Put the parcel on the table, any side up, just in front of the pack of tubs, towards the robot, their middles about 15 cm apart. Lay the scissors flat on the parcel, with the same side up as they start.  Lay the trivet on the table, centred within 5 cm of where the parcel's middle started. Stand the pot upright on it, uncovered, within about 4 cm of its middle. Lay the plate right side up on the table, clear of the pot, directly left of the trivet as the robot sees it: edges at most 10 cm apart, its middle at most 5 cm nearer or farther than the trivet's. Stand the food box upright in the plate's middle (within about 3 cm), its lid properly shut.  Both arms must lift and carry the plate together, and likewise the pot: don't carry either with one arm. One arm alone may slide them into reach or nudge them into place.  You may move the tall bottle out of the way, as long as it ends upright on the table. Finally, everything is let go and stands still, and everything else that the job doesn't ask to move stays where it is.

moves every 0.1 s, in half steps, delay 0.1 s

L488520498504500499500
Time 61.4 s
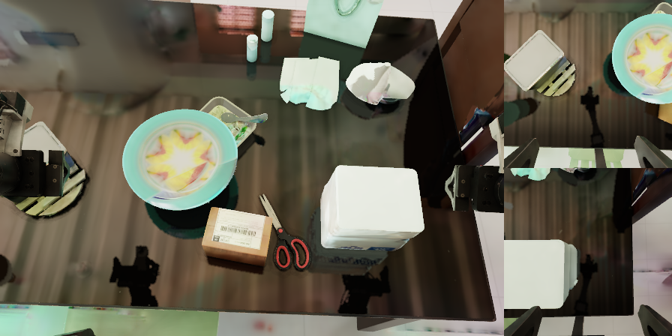C564 R600651313503588547600499495092 L419651319500588547600501498092

L479538494508502499500
L469550492513504498500
L470536497522506500500
L475526506528510501500
L476526510530512501500
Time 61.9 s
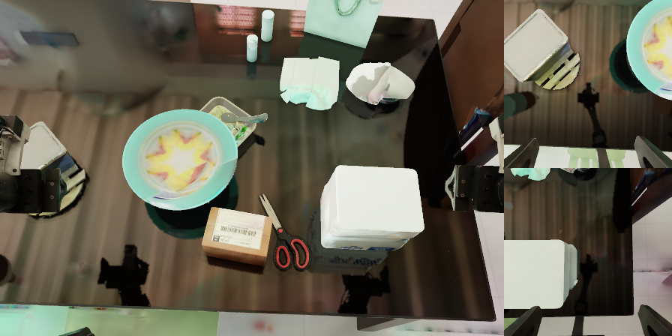C564 R600651313503588547600499495092 L413664315500589546600499501092

L476528512531512499500
L474530511531512499500
L476528512530514501500
L475526514530514501500
L475524514530514501500
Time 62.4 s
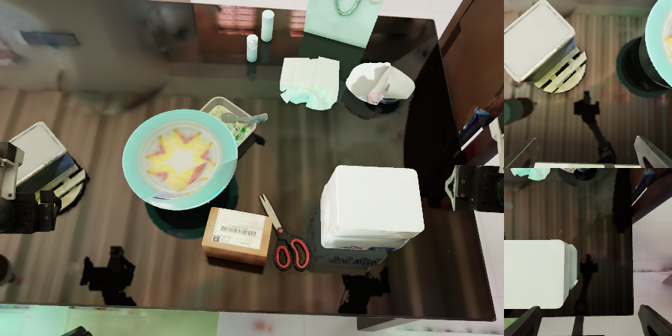C564 R600651313503588547600499495092 L406677313502585552600497500092

L473526513532514504500
L474526511532514504500
L475524514532514504500
L473522515532514504500
L473524515532514504500
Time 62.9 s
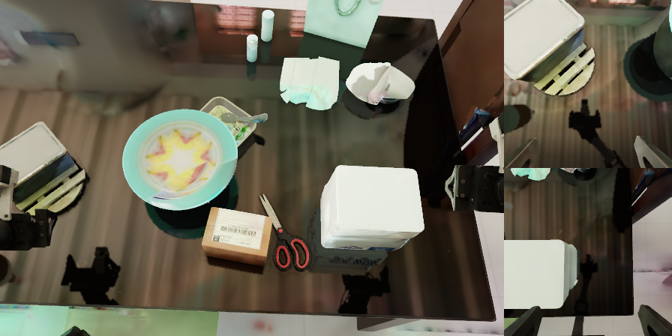C564 R600651313503588547600499495092 L399690311504579561600496498092

L471528515532514504500
L471532515532516504500
L470536517532516504500
L470536517532516504500
L470534519532516504500
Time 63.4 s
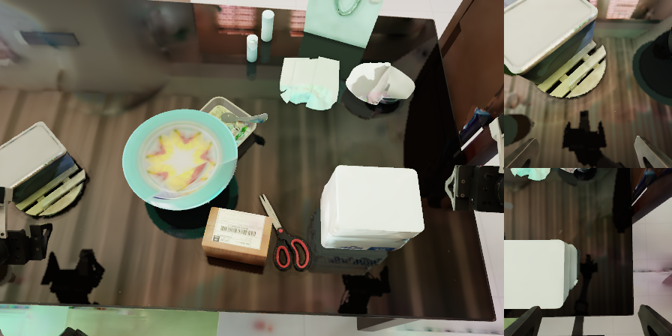C564 R600651313503588547600499495092 L393701310506573568600495496092

L468532521532514504500
L465530522530514505500
L465530524528514505500
L465526534530514505500
L468522541530512505500
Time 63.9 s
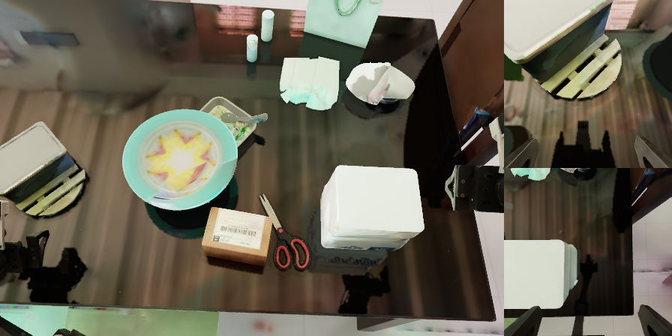C564 R600651313503588547600499495092 L386712312509566575600494493092

L479508537528510505500
L484502534523508506500
L488500530520508504500
L493506527516506501500
L500504520513506498500
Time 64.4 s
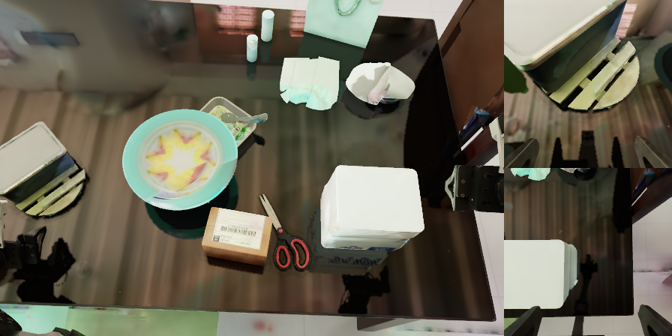C564 R600651313503588547600499495092 L382717317509561579599499490092

L505502519513506498500
L507502516511504496500
L512510514509504494500
L514510513507506493500
L516510515507506493500
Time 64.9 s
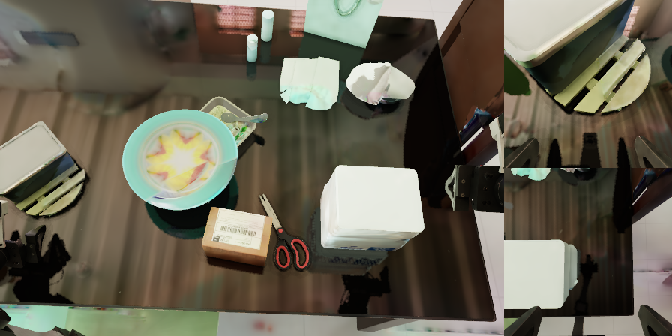C564 R600651313503588547600499495092 L380720318507559580600500490092

L516506513507506493500
L516502513507506493500
L515498509507506493500
L515496509507506493500
L517496509507506493500
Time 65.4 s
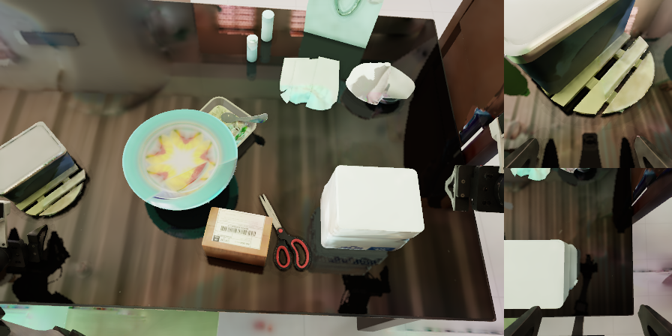C564 R600651313503588547600499495092 L380721319508558581600501490092

L517496507505506493500
L515498505505504493500
L509498504503504494500
L506500501
hold
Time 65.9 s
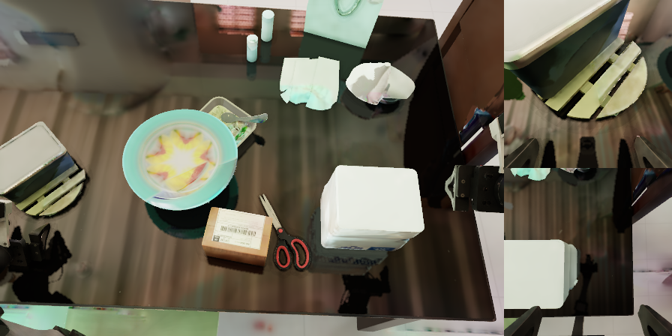C564 R600651313503588547600499495092 L382721319511556582599498488092

hold
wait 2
L499504508
L499510514
L498514520
L492514523
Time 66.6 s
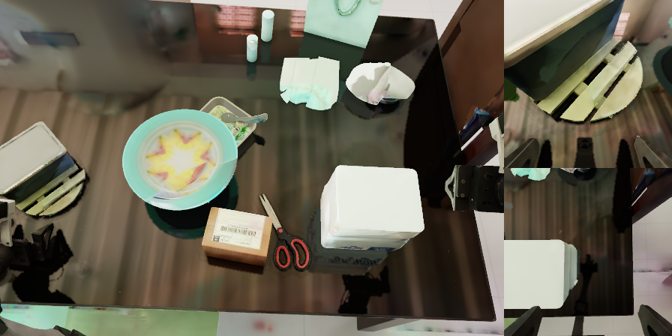C564 R600651313503588547600499495092 L384723321514556582599495486092

L485510526501496506500
L483506527503494509500
L481502529501494508500
L479502529499492508500
L483502525499488508500
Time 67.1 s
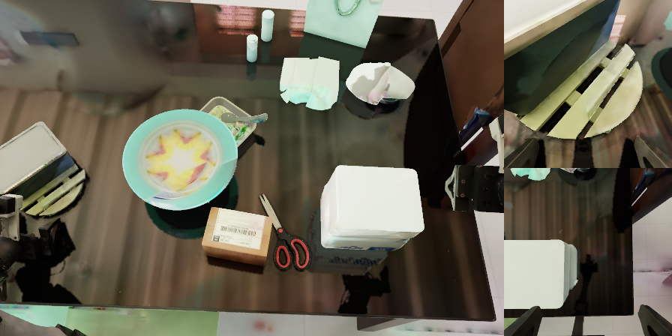C564 R600651313503588547600499495092 L385724325516554582599495484092

L488502522497484508500
L498502522497478508500
L507504519497474506500
L509502518497470506500
L509500516497468504500
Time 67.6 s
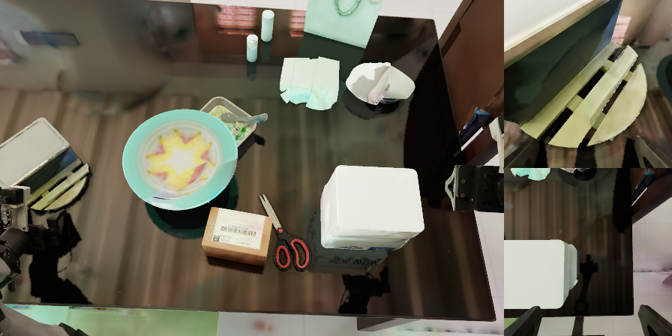C564 R600651313503588547600499495092 L388725330510554583599498490092

L510500514496466501500
L510500514496466501500
L510500514496466499500
L508500514496464499500
L506500513496464499500
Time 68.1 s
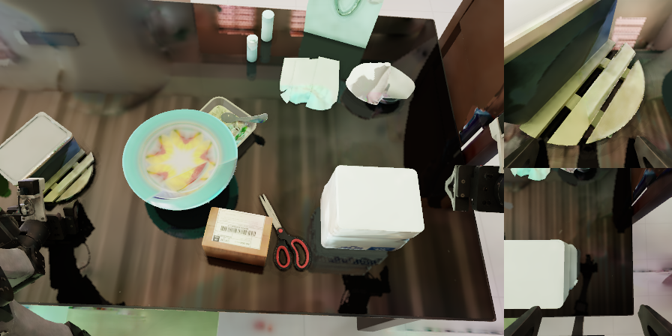C564 R600651313503588547600499495092 L395725336498555583600499503092

L506500513496464499500
L504500513496464499500
L504500513496464499500
L502502513498462502500
L502502513498462502500
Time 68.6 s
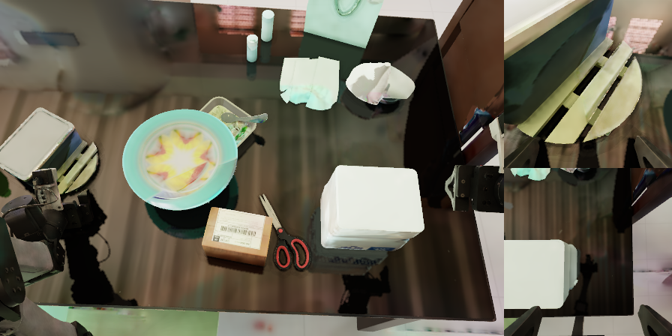C564 R600651313503588547600499495092 L399725340489556582599499514092

L499500516498462502500
L495500517498462502500
L483500513500468502500
L481500515500470502500
L481500513499472504500
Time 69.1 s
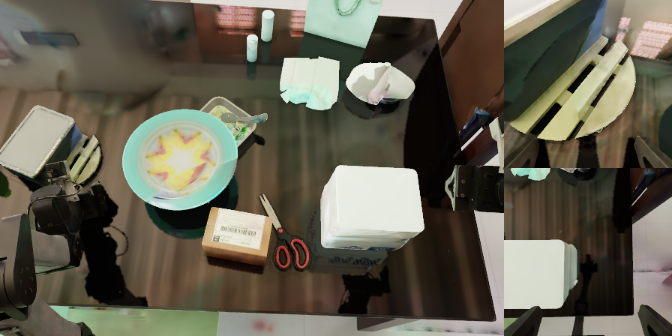C564 R600651313503588547600499495092 L404725344480557580597498526092

L485502516497472504500
L484502511497476504500
L482502509497478504500
L482502509497478504500
L486502512497478504500
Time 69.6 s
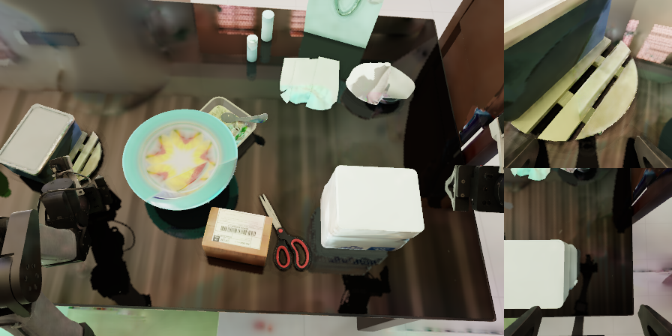C564 R600651313503588547600499495092 L405725347474557578594498533092

L487502514497478504500
L486502508497480504500
L483502503497482504500
L480502498497484504500
L480502496497486504500
